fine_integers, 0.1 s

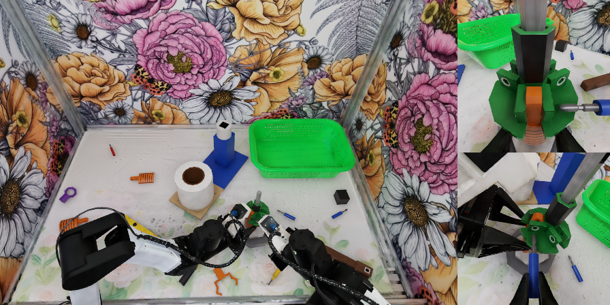R 185 -174 135, 74 43 -52, 62 -74 26, 11. L 240 -118 96, 60 -74 -30, -78 -63 1, 44. Camera -145 -50 876, 65 -1 -76, -2 -100 0
18456,-17382,13462,-24177,-10712,-14820,1053,24016,-11825,9570,19784,-9427,14405,4350

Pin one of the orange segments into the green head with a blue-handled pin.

18541,-17368,13758,-24197,-10694,-14929,0,23931,-11642,9026,19993,-9631,14279,0
